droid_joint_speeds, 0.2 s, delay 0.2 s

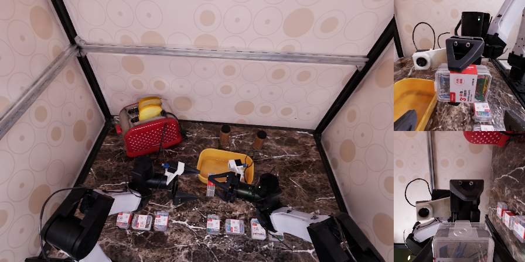R joints 27 96 35 60 -52 90, 296 -10 195, 21 98 0, -1 0 -100, 49. L joints -18 98 37 58 72 2, 288 47 188, 1 -100 -1, -100 -1 4, 93. Camera -44 24 859, 65 4 -76, 8 -100 2

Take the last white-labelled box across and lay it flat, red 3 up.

[0.00, 0.00, 0.00, 0.00, 0.00, 0.00, 0.95, -0.21, 0.07, 0.14, -0.06, -0.19, 0.00, 0.00]
